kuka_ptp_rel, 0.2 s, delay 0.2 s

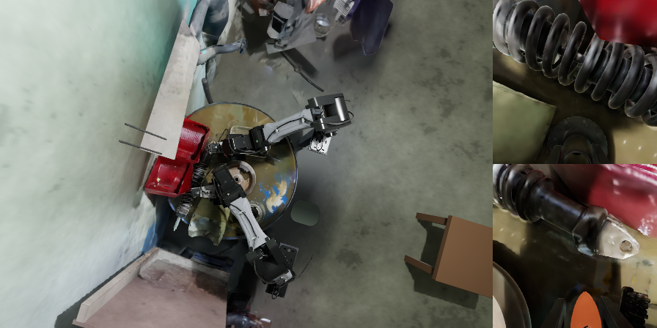R joints 32 101 58 -12 5 6, 368 -95 50, 52 22 -83, 40 -92 1, 29. L joints -42 117 78 -34 -30 -58, 381 87 33, 53 22 -82, 35 -94 -3, 24. Camera 253 -5 1177, 2 -5 -100, -96 -30 0

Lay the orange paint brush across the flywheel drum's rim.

R: GRIP(28.5)
L: PTP_REL {A1 0.06, A2 0.06, A3 0.06, A4 0.04, A5 0.00, A6 0.06}
L: GRIP(0.0)
